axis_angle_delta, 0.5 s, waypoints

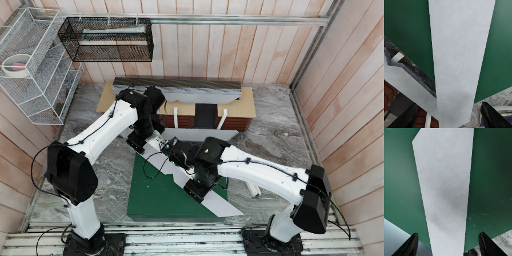R 140 -60 161, 3 1 -100, 75 -66 2, 74. L 308 128 161, 2 -2 -100, -77 63 -2, 74. Camera -123 -11 898, 56 -2 -83, -2 -100 1

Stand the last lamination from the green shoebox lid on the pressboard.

right position: -0.9 -0.9 0.1; rotation: -0.41 0.91 -0.01 1.9; gripper: 7.3
left position: -0.9 0.3 0.2; rotation: 0.60 0.70 -0.38 2.5; gripper: 7.3
